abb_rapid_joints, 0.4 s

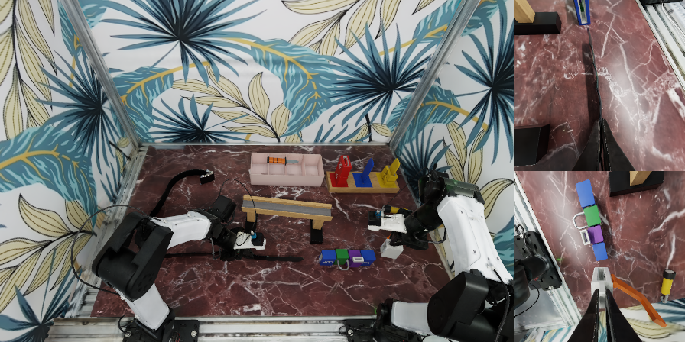R joints -20 75 68 -84 -9 -95, 201 -343 164, 2 16 -99, 97 -25 -2, 8. L joints -29 96 46 -25 38 66, 214 65 35, -14 -65 -75, -98 19 3, 4. Camera -116 55 865, 63 -1 -77, -1 -100 1
T_ROB_R: MoveAbsJ [-19.8,75.1,68.4,-83.9,-9.3,-95.1], vmax, fine, tool0;
T_ROB_R: g_MoveTo 7.8;
T_ROB_L: MoveAbsJ [-28.8,96.4,46.4,-24.7,38.5,65.8], vmax, fine, tool0;
T_ROB_L: g_MoveTo 4.4;

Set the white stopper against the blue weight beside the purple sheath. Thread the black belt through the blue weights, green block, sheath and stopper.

T_ROB_R: MoveAbsJ [-23.7,79.2,60.9,-75.4,-10.9,-112.9], vmax, fine, tool0;
T_ROB_R: g_MoveTo 0.0;
T_ROB_L: MoveAbsJ [-28.8,95.9,46.2,-24.4,38.5,65.6], vmax, fine, tool0;
T_ROB_L: g_MoveTo 0.0;
